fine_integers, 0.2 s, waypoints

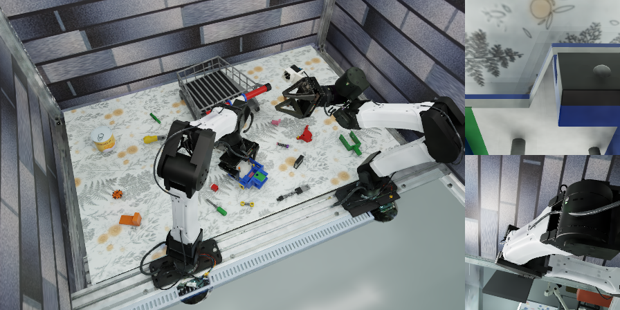R 200 -66 318, 5 98 18, 14 17 -98, 56. L 200 40 59, -16 -23 -96, 48 -87 13, 81. Camera -344 303 955, 55 -22 -81, -38 -92 0
19985,-6570,31844,-13886,-546,-1518,5580,19995,4006,5909,28532,7121,-3162,8119

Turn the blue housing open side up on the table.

19930,-6592,31875,-13867,-591,-1523,5536,18892,4420,4637,29405,7908,-3776,6626
